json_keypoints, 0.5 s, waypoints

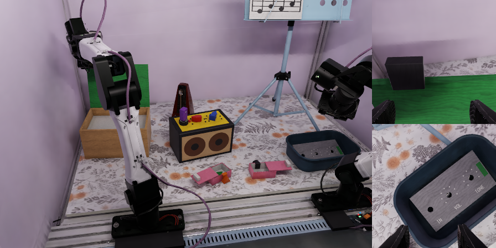R 166 -292 234, 61 -26 -75, -54 -83 -15, 33. L 527 446 315, 86 -15 -50, -16 -99 2, 54. Camera -568 289 688, 84 -13 -52, -15 -99 1
{"right": {"points": [93.4, -260.7, 324.1, 180.8, -269.5, 238.1, 152.0, -313.8, 230.1]}, "left": {"points": [424.2, 463.2, 374.3, 521.2, 409.4, 315.5, 532.6, 482.0, 313.9]}}

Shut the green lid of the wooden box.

{"right": {"points": [93.3, -260.7, 324.2, 181.0, -269.2, 238.3, 152.1, -313.8, 230.1]}, "left": {"points": [434.8, 475.4, 386.3, 537.0, 426.1, 332.6, 545.3, 500.0, 331.9]}}
